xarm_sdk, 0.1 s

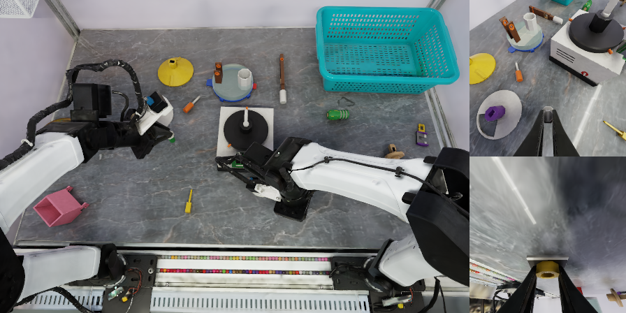R 149 -133 18, -9 -24 -97, 93 -37 0, 29. L 317 194 92, 40 -59 -70, -84 -55 -1, 13. Camera 5 -2 693, 38 3 -92, 1 -100 -3
right.set_servo_cartesian([149.4, -133.5, 18.2, 179.8, 15.0, 68.5])
right.set_gripper_position(262)
left.set_servo_cartesian([317.3, 193.9, 91.9, -179.4, -45.5, -57.1])
left.set_gripper_position(114)

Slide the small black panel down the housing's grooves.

right.set_servo_cartesian([149.1, -133.7, 47.7, 179.9, 15.1, 68.5])
right.set_gripper_position(0)
left.set_servo_cartesian([317.1, 193.9, 91.8, -179.4, -45.4, -57.1])
left.set_gripper_position(0)
